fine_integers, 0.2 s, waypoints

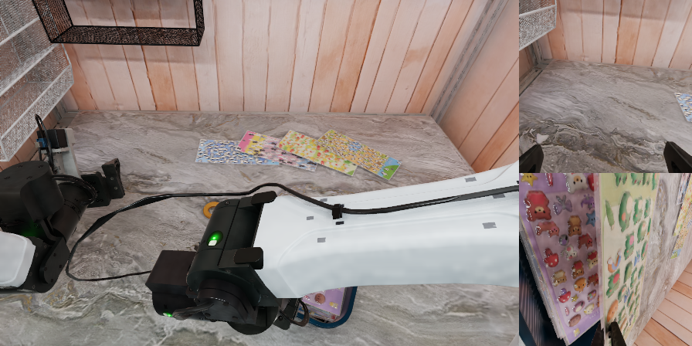R 172 -45 117, 56 -35 -75, 68 -33 66, 5. L 384 320 126, 98 8 -19, 9 -99 6, 91. Camera -48 25 534, 71 -5 -70, -3 -100 4
17198,-4532,11725,21074,12774,4152,487,38433,31961,12565,-24078,-1646,-19911,9120

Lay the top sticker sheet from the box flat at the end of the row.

18637,-4795,14017,20545,12455,5099,0,38439,31953,12573,-24077,-1642,-19917,9120
